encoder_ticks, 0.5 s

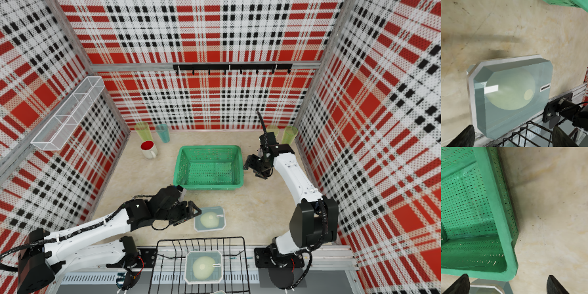R joints 8 87 76 -60 -18 31, 322 -207 166, 26 35 -90, -28 -86 -42, 68. L joints -54 60 38 -28 13 -68, 139 49 118, 19 -64 -75, 8 -75 66, 70. Camera -123 -72 866, 65 1 -76, 0 -100 -1
2142,3034,2915,1361,1840,2404,68,1430,2729,2478,1732,2192,1276,70

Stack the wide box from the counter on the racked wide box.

2391,2782,2631,1529,1741,2527,68,1430,2729,2478,1732,2192,1276,69
